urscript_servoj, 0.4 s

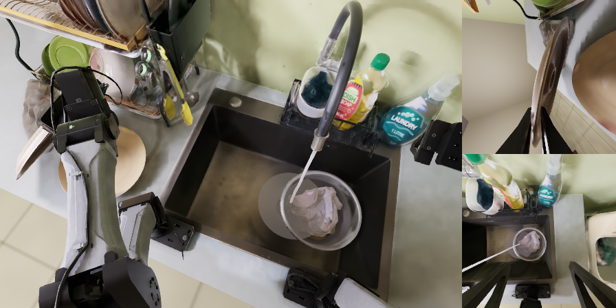R joints -13 76 99 -84 -5 -11, 274 -274 519, 47 -1 -88, -2 -100 0, 92. L joints 41 46 41 -34 -45 61, 97 480 434, -6 90 -44, 1 -44 -90, 15. Camera -38 4 907, 41 16 -90, 37 -93 1
servoj([-0.2278, 1.3289, 1.7292, -1.4734, -0.0864, -0.1860]) # right
rq_move(0) # right
servoj([0.7079, 0.8052, 0.7159, -0.5875, -0.7935, 1.0579]) # left
rq_move(214) # left

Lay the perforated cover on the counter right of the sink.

servoj([0.5271, 0.5818, 0.8326, -0.7767, -0.8441, 1.4563]) # left
rq_move(255) # left
